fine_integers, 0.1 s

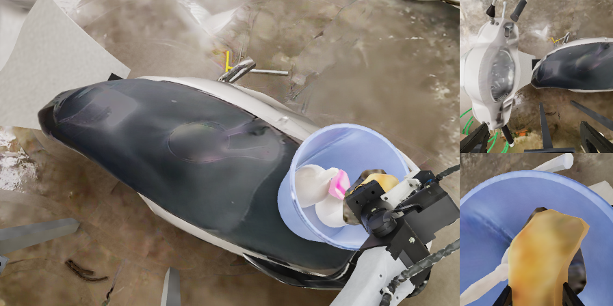R 448 -431 1090, 39 -7 -92, -42 -90 -11, 48. L 275 271 1321, 48 -1 -87, -3 -100 -1, 93. Camera 280 -104 1853, 16 -6 -99, 44 -89 13
44820,-43059,109003,-29734,6984,-6251,4784,27470,27144,132135,30406,-450,7865,9320

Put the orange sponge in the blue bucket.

44328,-43213,107139,-29933,6990,-5933,4454,27469,27147,132149,30404,-445,7872,9320
